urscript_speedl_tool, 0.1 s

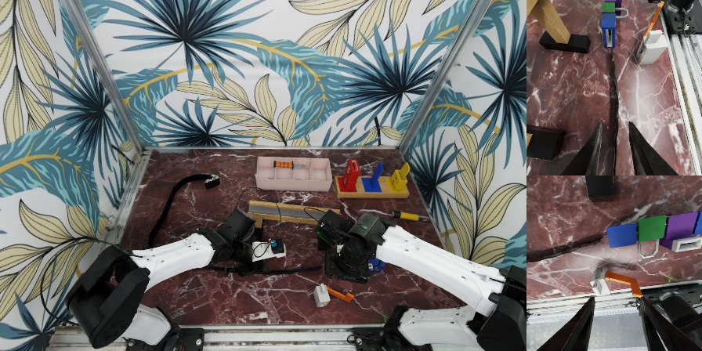R 217 744 256, 0 100 -2, 99 0 -15, 56. L 20 790 307, 65 76 2, 3 0 -100, 35. Camera 865, 1 77 63, 100 -1 0

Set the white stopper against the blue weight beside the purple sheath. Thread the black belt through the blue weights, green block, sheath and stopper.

speedl(in_tool([-0.033, -0.032, 0.001, 0.00, 0.13, -0.30]), a=5) # right
rq_move(108) # right
speedl(in_tool([0.000, 0.000, 0.000, 0.00, 0.00, 0.00]), a=5) # left
rq_move(157) # left
